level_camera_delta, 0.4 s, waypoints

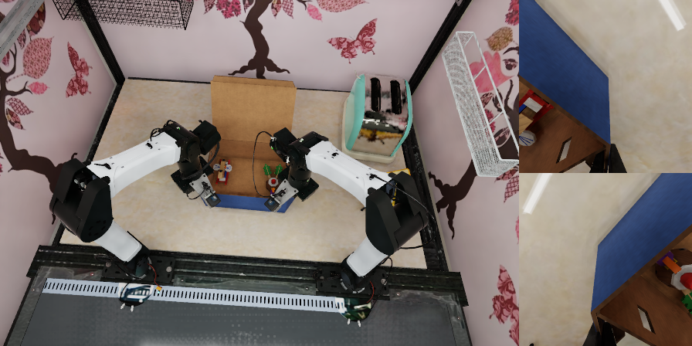R 121 820 399, 2 100 1, -67 0 74, 2. L -173 817 419, -2 100 3, -76 0 -65, 4. Camera 915, 2 87 50, 100 -2 0

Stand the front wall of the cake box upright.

R498499499498500502498 L500495501500500500513
